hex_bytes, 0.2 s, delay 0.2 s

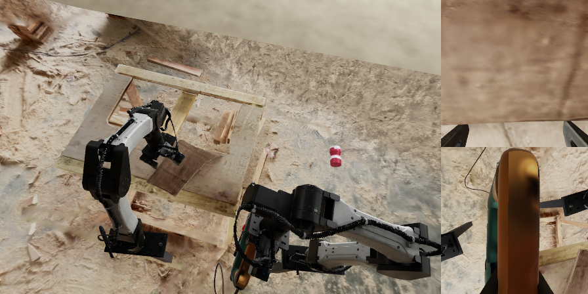R 95 699 91, -34 91 -25, -90 -24 35, 28. L -218 904 436, 3 100 -9, -48 -6 -87, 94. Camera 1655, 1 88 47, 100 -1 0

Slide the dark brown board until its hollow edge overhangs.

800800800800800800FFF94B8008207FF7FB7E6002
